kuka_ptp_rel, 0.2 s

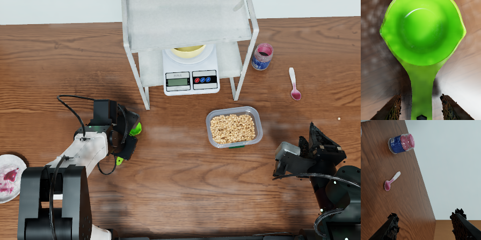R joints 1 23 16 -11 -3 -77, 259 -241 211, 95 4 -30, 30 -23 92, 41. L joints -1 97 44 -24 6 24, 300 230 17, 23 -10 -97, -41 -91 0, 32. Camera 33 40 911, 36 3 -93, -1 -100 -3

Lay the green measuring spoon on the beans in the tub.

R: GRIP(42.1)
L: PTP_REL {A1 -0.05, A2 0.00, A3 0.00, A4 0.00, A5 0.00, A6 -0.23}
L: GRIP(0.0)
